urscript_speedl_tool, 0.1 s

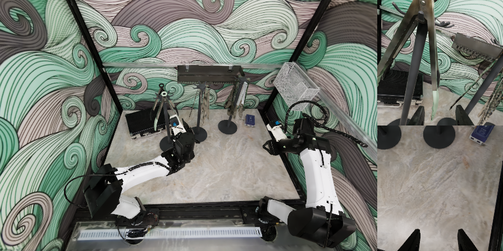R 399 623 410, -16 83 54, 96 0 29, 44. L -38 546 486, -23 1 97, 93 -31 22, 36. Camera 865, 1 76 65, 100 -1 0

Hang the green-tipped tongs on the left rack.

speedl(in_tool([0.000, 0.000, 0.000, 0.00, 0.00, 0.00]), a=5) # right
rq_move(134) # right
speedl(in_tool([0.004, 0.003, -0.019, -0.03, 0.00, 0.01]), a=5) # left
rq_move(156) # left
